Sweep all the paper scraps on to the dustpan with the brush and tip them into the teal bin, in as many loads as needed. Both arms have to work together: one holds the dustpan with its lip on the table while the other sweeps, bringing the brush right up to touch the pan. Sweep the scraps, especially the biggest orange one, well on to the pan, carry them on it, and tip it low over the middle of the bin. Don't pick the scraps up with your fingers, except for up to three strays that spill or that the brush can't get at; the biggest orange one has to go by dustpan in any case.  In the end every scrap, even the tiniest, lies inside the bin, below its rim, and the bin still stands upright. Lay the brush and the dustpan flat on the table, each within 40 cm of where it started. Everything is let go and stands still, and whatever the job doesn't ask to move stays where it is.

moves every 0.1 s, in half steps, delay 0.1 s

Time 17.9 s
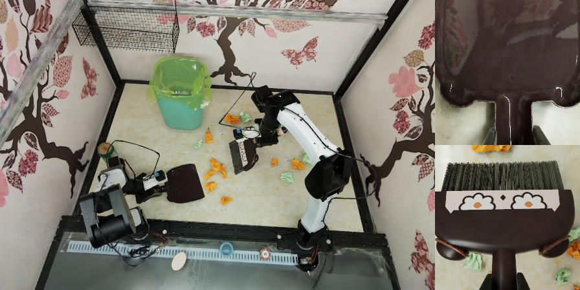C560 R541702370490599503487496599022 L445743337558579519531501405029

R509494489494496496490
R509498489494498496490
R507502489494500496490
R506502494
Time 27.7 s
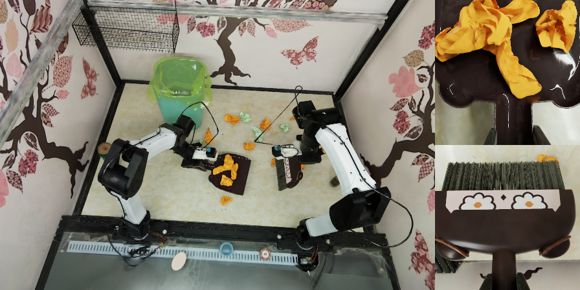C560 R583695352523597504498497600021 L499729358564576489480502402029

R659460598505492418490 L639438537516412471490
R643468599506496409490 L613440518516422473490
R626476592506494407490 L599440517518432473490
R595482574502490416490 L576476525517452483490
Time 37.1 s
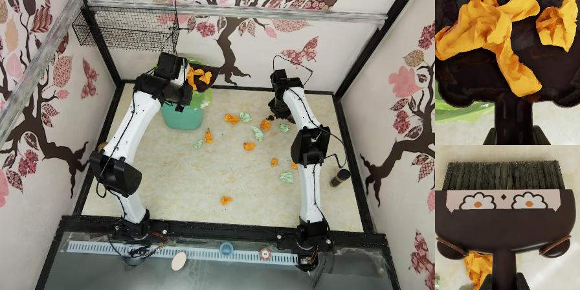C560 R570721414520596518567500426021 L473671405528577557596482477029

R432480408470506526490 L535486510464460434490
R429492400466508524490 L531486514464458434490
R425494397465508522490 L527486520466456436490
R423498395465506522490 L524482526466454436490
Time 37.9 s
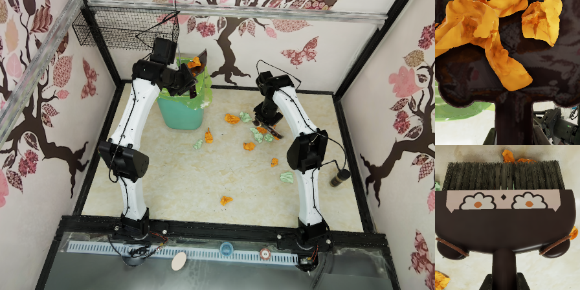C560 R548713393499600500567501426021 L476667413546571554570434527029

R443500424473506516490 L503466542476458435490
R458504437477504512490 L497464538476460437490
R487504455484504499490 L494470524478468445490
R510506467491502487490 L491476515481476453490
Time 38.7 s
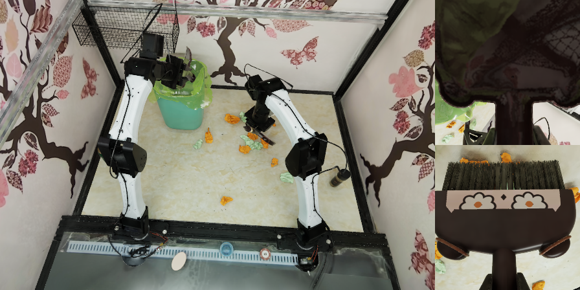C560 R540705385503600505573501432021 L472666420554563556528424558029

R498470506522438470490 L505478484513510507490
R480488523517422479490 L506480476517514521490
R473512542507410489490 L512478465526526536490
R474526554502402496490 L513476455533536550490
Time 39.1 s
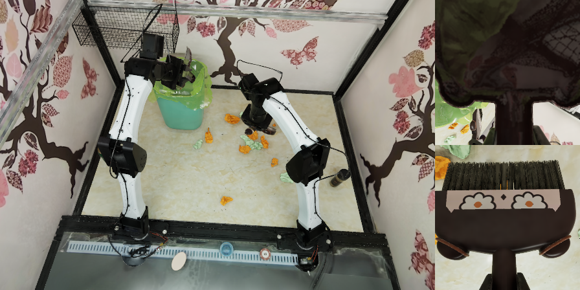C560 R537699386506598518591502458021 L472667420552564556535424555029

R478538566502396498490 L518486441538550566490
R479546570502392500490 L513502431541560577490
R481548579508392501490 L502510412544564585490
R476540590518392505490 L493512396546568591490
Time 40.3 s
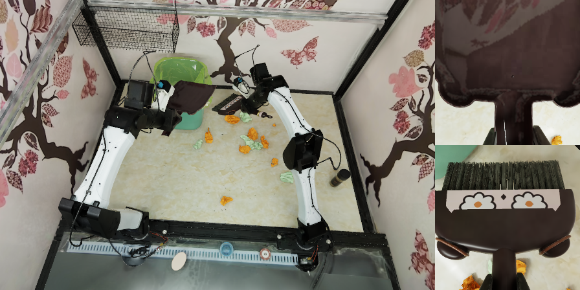C560 R532713418469591529571501571021 L460673373548568555585480451029

R526590504484476495490 L438536376550588499490
R539568489481486491490 L443548392542582495490
R558536464479492487490 L453572433528572496490
R571514449477498484490 L459590463520564499490
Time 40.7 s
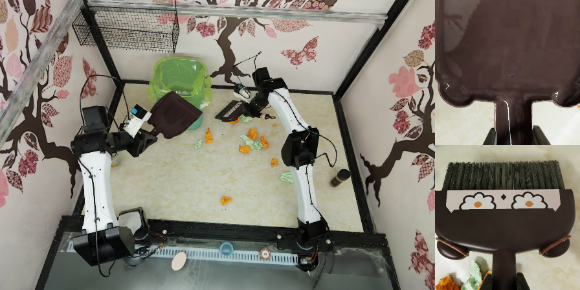C560 R538721418472594521564502576021 L442681359561560551566497425029

R580506433475498480490 L470622500509562507490
R583492422472500478490 L484642527499562516490
R586482414472500478490 L495640548497560522490
R588486408470500476490 L490636563498554526490
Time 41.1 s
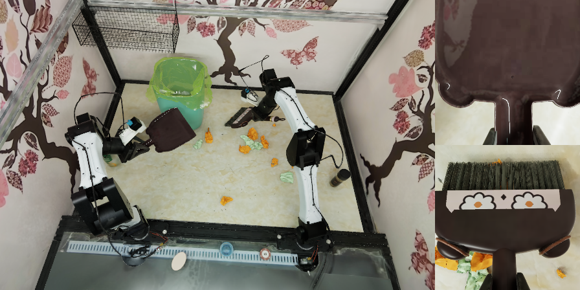C560 R549718409482597514565501576021 L438703366568567530542497409029

R592494402466498474490 L490626557495546522490
R594496400464498472490 L489614553493542518490
R594496400462498472490 L494590536493534513490
R593496398462498470490 L499572522491528509490
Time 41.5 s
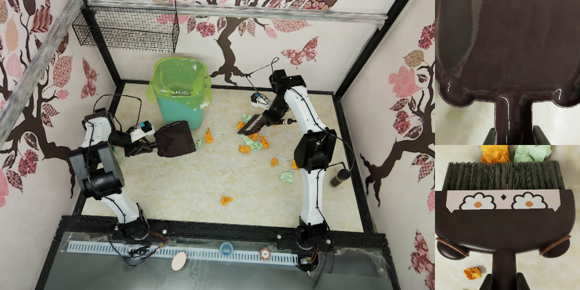C560 R560714400493600505565501576021 L436720376565574515526497403029

R592496406466500472490 L504548506490520503490
R590498414470500472490 L510530497490514499490
R583500426474500476490 L496522504498506504490
R576504437476500478490 L483520517509500509490
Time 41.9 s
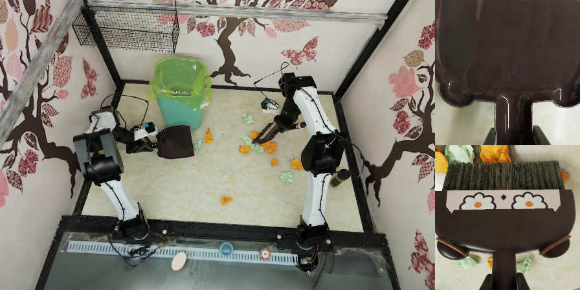C560 R572711391505600497565499576021 L434727380563577510519498402029

R557508446479500483490 L487514511507498508490
R539512453479500489490 L496510500
R511504459482500505490 L505506486494500496490
R491496460485500519490 L511504479492500495490
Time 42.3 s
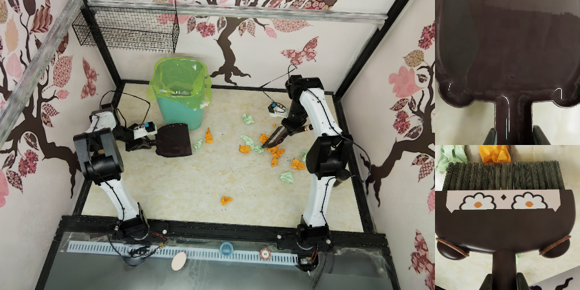C560 R578710388511599495565496576021 L431728384558580516518506402029

R481474461494496532490 L513504477489500493490
R475454462501494542490 L513504477489500493490
R456446475509478542490 L513504477489500493490
R437448490513464539490 L513504479489500493490
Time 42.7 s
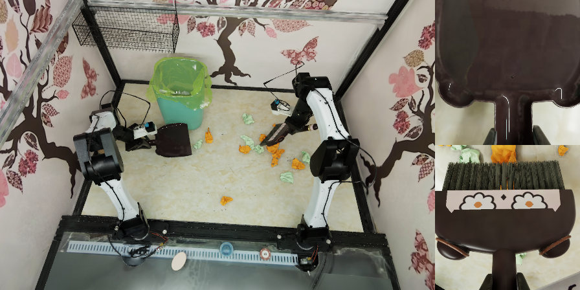C560 R576700385495600504562500579021 L432728383558580515518505402029

R406488506507440538490 L511504481492500495490
R383520518500424536490 L509502485494500494490
R365542525499416542490 L507502491
R360560533499416546490 L506498498
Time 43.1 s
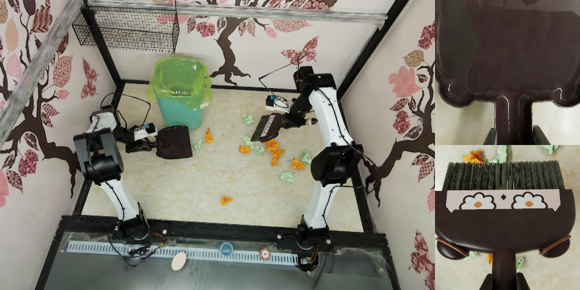C560 R563696388481598509535498594021 L432729381559580512519501402029

R364564529495430546490 L504498502
R367558523493444543490
R379546512490460535490
R392542503486472527490
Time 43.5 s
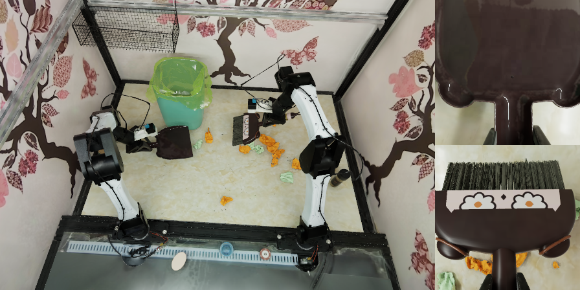C560 R544703394463593503504499600021 L433729381560579512519501402029

R435544512491484511490
R474546528498496498490
R495546518496500494490
R503542512492502495490
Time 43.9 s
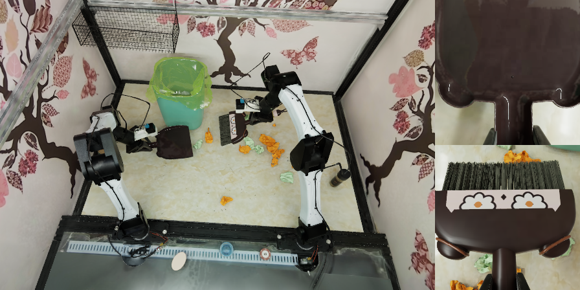C560 R536704398461592504497494600021 L433729381560579512519501402029

R502540504488502497490
R502540500486502499490
R502542496484502499490
R500544494484502499490
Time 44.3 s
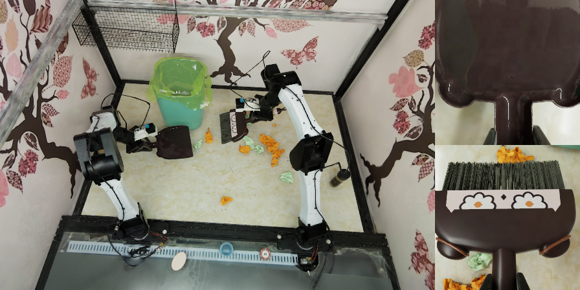C560 R536704399462592506497493600021 L433729381560579512519501402029

R500538494486502501490
R499524492488500501490
R499510492492500503490
R497504492
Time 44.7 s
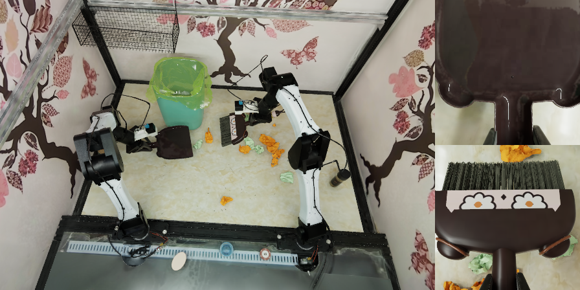C560 R536709399463593500497499600021 L433729381560579512519501402029

R496496496
R498494496
R498496498
R500496498
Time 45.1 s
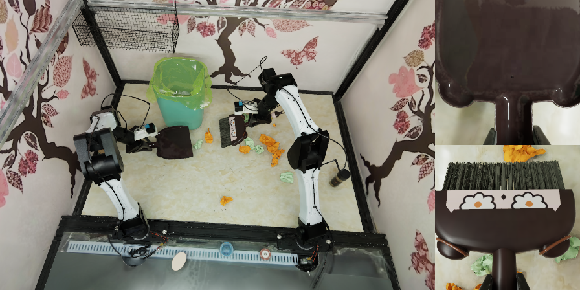C560 R536709398462593499497499600021 L433729381560579512519501402029

hold
hold
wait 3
R500504504502498498490 L498522502500498504490
R501508508504496498490 L496544504501498508490
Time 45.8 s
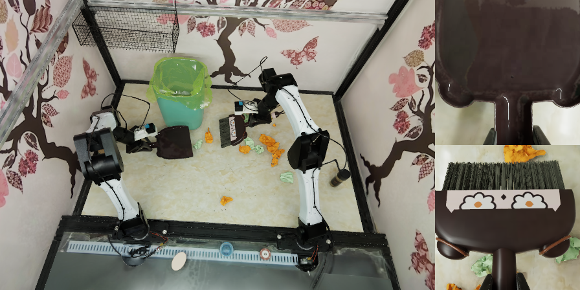C560 R536709398462592499497500600021 L433729381560579513519501402029

R501512510504496496490 L496570504499498510490
R499516512504494496490 L494586502497496512490
R499524516506490494490 L494580500497498514490
R499534520507488489490 L494564496497498514490
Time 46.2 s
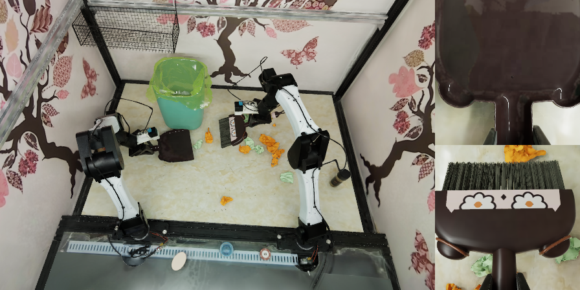C560 R536710398462592499496500600021 L433739381559580512519500402029

R500550526507482487490 L494540498499498510490
R500560532507480487490 L494524494497498508490
R496572532505476488490 L492508501500500506490
R494580530503476486490 L492498503502500506490
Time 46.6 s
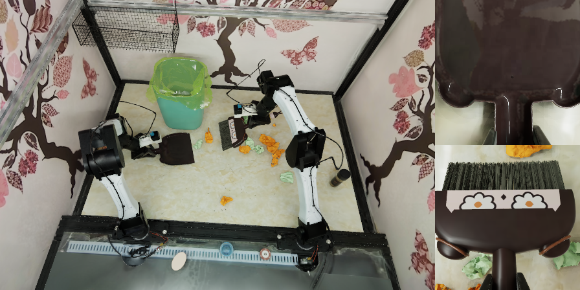C560 R536719401465594496487500599021 L433743381557581512520501402029

R465560522504484494490 L492498503
R441540514502494502490 L492498503
R410520500503498510490 L492498503
R387508495505500514490 L492498503
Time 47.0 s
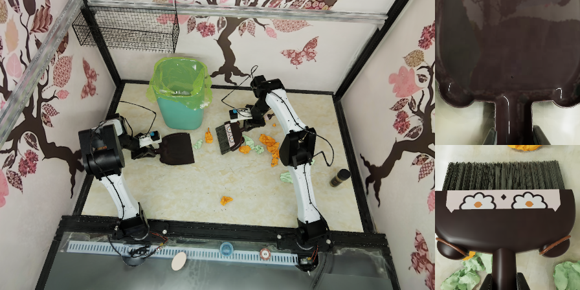C560 R528725402465593494483500599021 L433743381557581512520501402029

R381512490501500518490 L492498503
R383520488499500520490 L492498503
R391530487495502520490 L492498503
R399536487493504518490 L494498502
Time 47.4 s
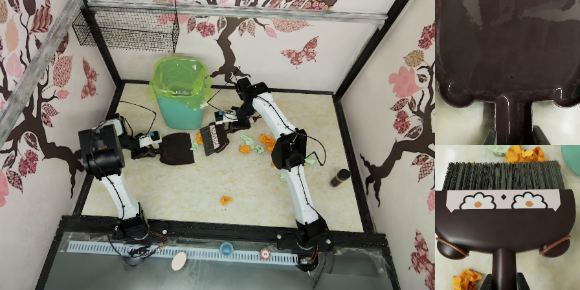C560 R511725399457590493481498598021 L433743381557581512520501402029

R403532490493502518490 L494498502
R405524492497502518490 L494498502
R410516496499500518490 L494500502
R416506500503500518490 L496502502
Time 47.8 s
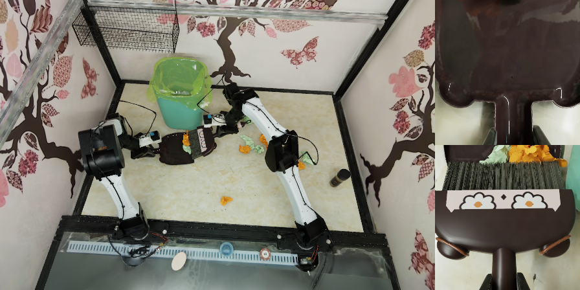C560 R500729396452587490482501598021 L433742381556582513519502402029

R432514501503500514490 L496502500
R450526497501500508490 L496502500
R468524500 L496502500
R480524499
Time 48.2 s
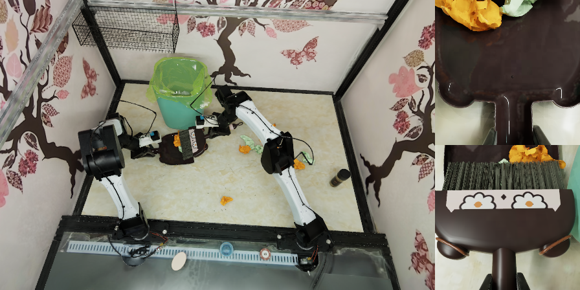C560 R493729395448585491481499598021 L433742381556582513519502402029

R484522503
R484520505
R501500510506506498490
R519482515512512493490
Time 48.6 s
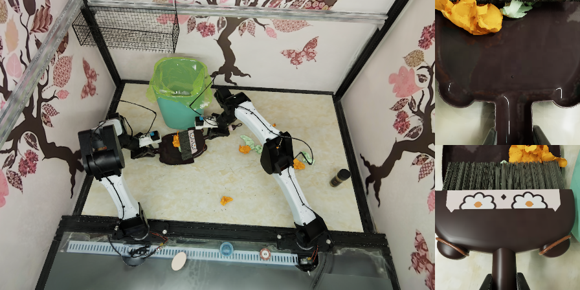C560 R493731395447584490482501598021 L433742381556582512520501402029

R551464509511524487490
R580442505513534481490
R610416495512544475490
R624396492514550475490
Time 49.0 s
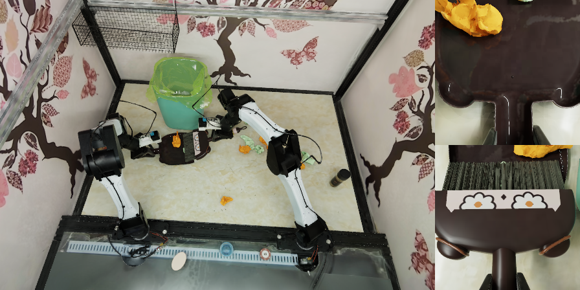C560 R505725390455589494496504600021 L433742381556582512520501402029

R621392474514546471490
R613400452510538467490
R585420420505524462490 L504492494500502496490
R563440392501510454490 L507484487499502492490
